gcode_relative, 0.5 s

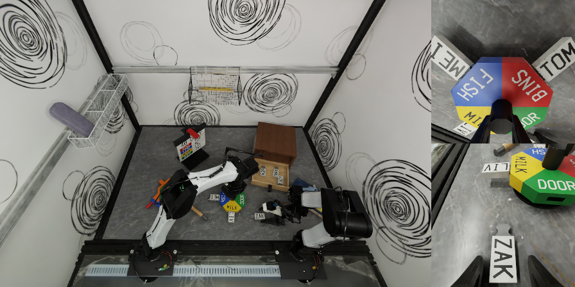R 150 -178 16, 1 85 -53, 100 -1 2, 50. L 226 -35 74, 0 0 -100, 63 -78 0, 26. Camera -137 52 894, 64 -1 -77, 0 -100 1

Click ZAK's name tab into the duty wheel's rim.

T1 G91 G1 X0.4 Y0.1 Z0.4 A0.0 B0.0 C0.0 S49.6
T2 G91 G1 X0.0 Y0.0 Z0.0 A0.0 B0.0 C0.0 S19.3
